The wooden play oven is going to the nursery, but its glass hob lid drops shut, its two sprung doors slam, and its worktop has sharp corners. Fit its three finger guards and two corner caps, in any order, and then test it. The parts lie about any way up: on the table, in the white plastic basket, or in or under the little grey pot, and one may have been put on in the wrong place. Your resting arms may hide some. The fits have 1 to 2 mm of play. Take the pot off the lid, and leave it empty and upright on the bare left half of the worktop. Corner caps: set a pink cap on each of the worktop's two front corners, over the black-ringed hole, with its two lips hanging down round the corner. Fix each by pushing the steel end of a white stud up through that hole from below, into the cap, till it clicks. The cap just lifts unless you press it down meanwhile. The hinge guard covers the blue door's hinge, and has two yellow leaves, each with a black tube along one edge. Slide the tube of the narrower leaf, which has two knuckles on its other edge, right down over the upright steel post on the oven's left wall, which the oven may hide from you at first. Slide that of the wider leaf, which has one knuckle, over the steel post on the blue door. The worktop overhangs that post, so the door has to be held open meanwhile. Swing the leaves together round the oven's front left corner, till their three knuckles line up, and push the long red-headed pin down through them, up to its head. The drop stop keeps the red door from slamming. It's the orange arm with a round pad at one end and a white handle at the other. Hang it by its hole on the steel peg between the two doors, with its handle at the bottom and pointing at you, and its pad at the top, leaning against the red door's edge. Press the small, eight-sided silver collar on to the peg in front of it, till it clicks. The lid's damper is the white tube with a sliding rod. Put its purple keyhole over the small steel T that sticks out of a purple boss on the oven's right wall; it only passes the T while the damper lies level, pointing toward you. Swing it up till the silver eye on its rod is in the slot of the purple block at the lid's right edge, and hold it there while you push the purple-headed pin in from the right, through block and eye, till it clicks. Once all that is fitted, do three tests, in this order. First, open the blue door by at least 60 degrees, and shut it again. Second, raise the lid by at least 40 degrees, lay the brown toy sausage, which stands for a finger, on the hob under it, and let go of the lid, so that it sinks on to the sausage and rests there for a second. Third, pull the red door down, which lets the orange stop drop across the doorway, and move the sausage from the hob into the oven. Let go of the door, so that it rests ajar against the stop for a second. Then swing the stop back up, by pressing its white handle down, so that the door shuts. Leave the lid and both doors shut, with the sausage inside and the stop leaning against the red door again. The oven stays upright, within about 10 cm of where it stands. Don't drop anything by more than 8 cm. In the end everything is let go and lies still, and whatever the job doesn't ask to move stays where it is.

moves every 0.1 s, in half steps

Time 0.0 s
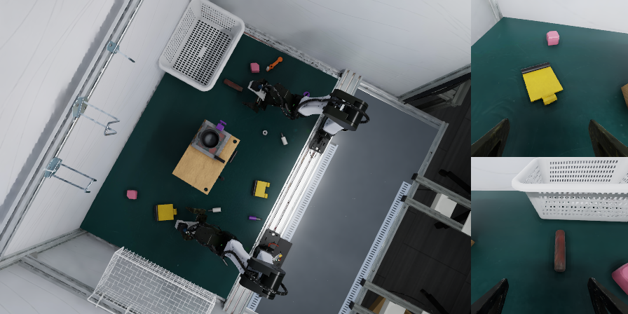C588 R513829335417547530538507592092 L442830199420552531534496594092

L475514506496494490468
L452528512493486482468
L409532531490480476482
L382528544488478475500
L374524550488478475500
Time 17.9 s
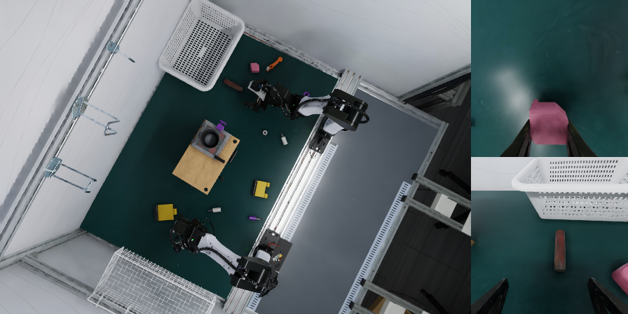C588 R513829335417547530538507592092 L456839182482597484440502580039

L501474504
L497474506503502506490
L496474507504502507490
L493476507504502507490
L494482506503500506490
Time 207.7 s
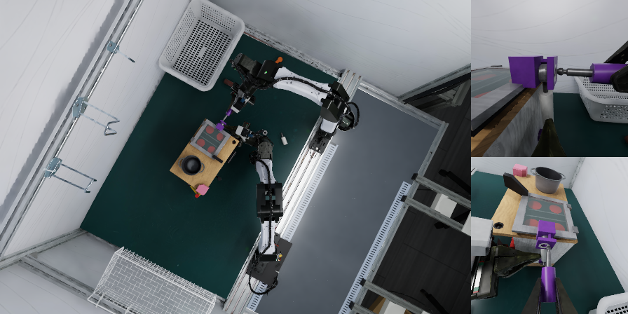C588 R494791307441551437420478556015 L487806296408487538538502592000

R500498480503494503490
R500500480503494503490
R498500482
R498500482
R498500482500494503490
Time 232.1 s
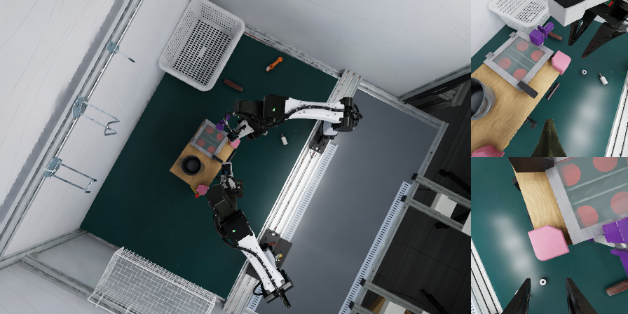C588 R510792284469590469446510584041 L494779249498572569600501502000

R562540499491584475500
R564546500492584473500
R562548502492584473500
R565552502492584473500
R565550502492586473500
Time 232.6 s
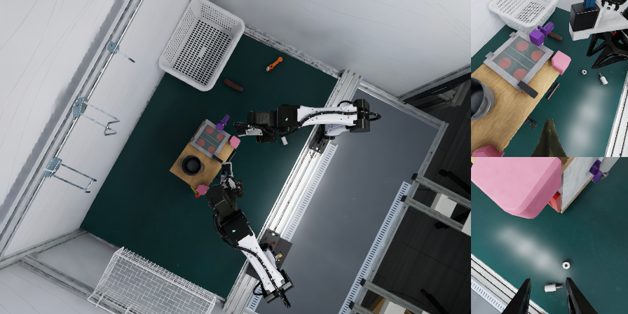C588 R523803284473594480494519598041 L494779249498572569600501502000

R565550502492586473500
R566550500494584472500
R568550502494584472500
R569550500495584473500
R571550502495584473500
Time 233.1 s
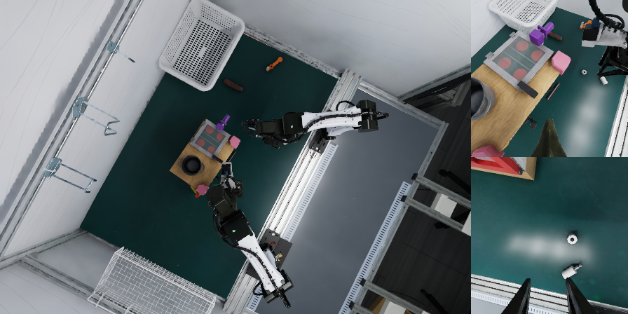C588 R536814283482598488544519588041 L494779249498572569600501502000

R572552500497584472500
R571552502497584472500
R571552502497582472500
R574552502497580472500
R568546502498570473500
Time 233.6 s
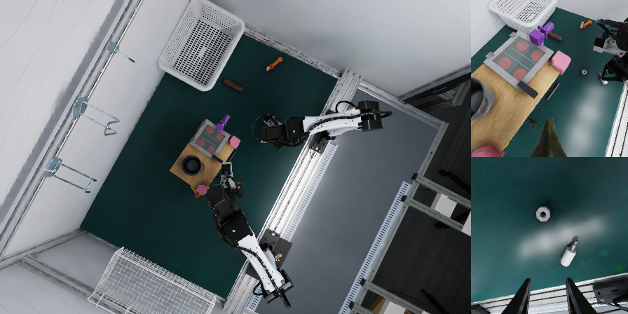C588 R548825283494599490582510556041 L494779249498572569600501502000

R564542500500562475500
R552530501500542480500
R545522499500526483500
R534510499500514489500
R527504498500508492500
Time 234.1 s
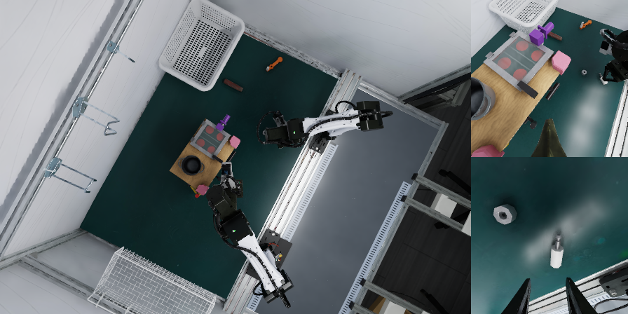C588 R554830283500600491593504537041 L494779249498572569600501502000

R523502500500504492500
R523500500500502492500
R524502498500500492500
R524502498500500492500
R523502500500498492500
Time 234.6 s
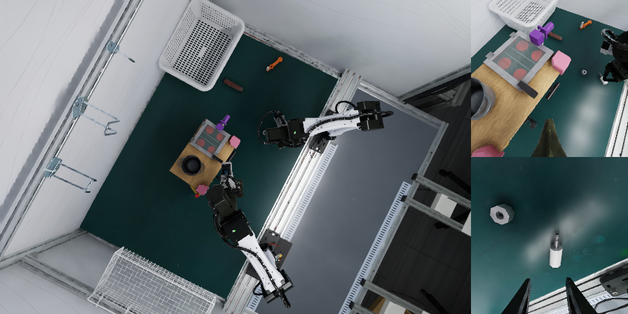C588 R554831283500600490593503535041 L494779249498572569600501502000

R520500500501498493500
R514500500
R508500500
hold
hold
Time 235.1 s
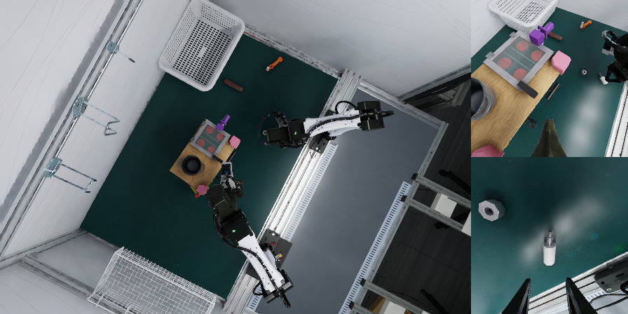C588 R556831283503600491593501536041 L494779249498572569600501502000

hold
hold
R493512499500502503500
R487524496499502507500
R486536495499502507500
R483538492499502507500
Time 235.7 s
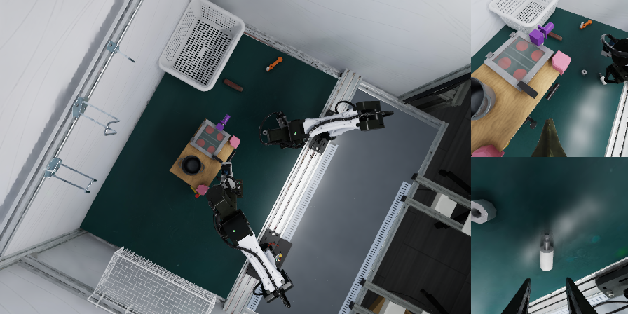C588 R558834283503600491593501536041 L494779249498572569600501502000

R481538490499502507500
R481540490499502507500
R487542490499502504500
R491542492
R491528494499500501500
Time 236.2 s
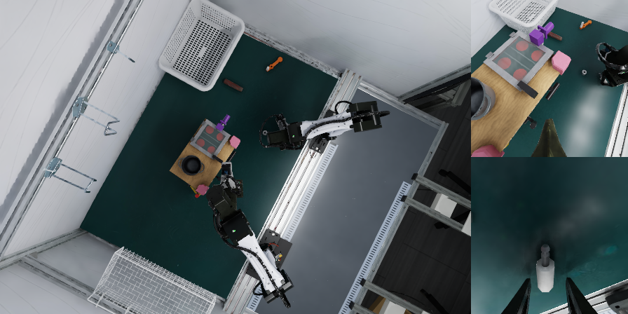C588 R558842282503600491594500535041 L494779249498572569600501502000

R493516496500500500500
R490504496
R490502496
R489502497
R490502499
R490502499
R489502497
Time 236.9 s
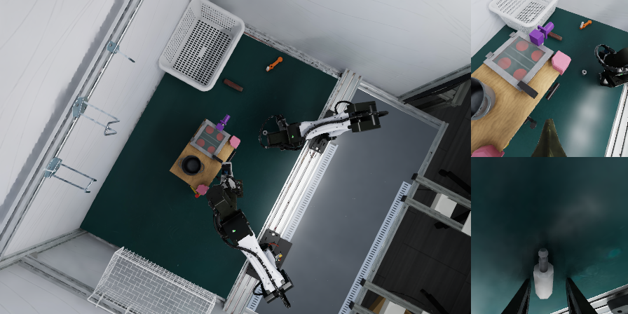C588 R559843281504600491594499535041 L494779249498572569600501502000

R490502499
R490500499
R491498497500500503460
R491498497500500503460
R497500500500500500483
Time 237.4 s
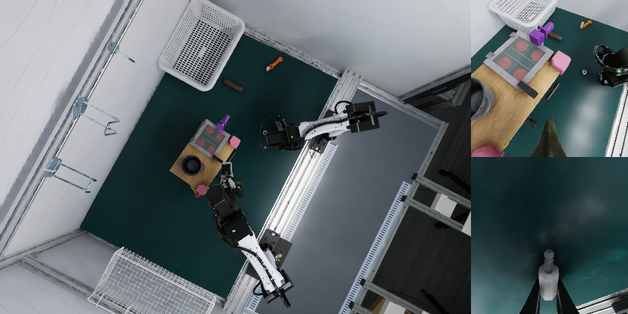C588 R557843281503600491594501535017 L494779249498572569600501502000

R501498501500500500484
R501498501500500500484
hold
R501464501
R501428501
R501432501
R509456503
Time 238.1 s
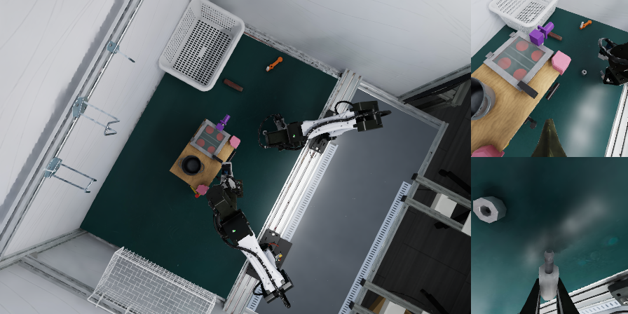C588 R555835280499599490593504535017 L494779249498572569600501502000

R523488505501500493490
R521498504503500491490
R513498504
R509498503
R506498503
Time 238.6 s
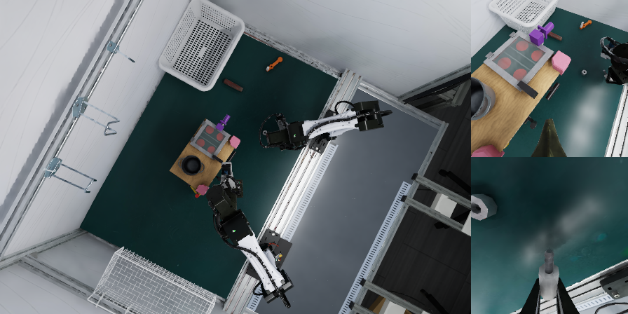C588 R557835281503600491594500535017 L494779249498572569600501502000

hold
hold
hold
hold
hold
R475492509516496515490 L506502528500514500500
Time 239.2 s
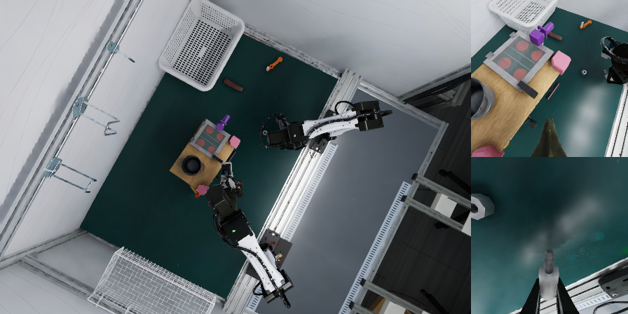C588 R557834281503600491594500535017 L494779249498572569600501502000

R452486518532494528490 L512504556500526503500
R425472514546486544490 L519514599501540501500
R401460510555482556490 L528526624500550500500
R390452505556478563490 L530532621500550500500
R387448505558478564490 L530534610501544499500
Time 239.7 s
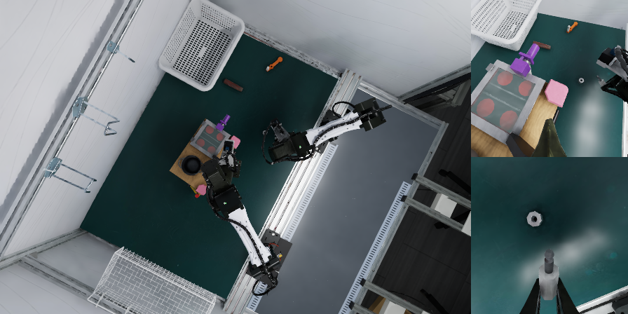C588 R547829280479596516585510551017 L495783270513572568598502479000

R388448503558478564490 L530528573501532499500
R388446498559478565490 L525518549501524499500
R385440492559476565490 L519508524501516499500
R387436488558476567490 L512502511501510499500
R394438489556476566490 L511502503500506497500
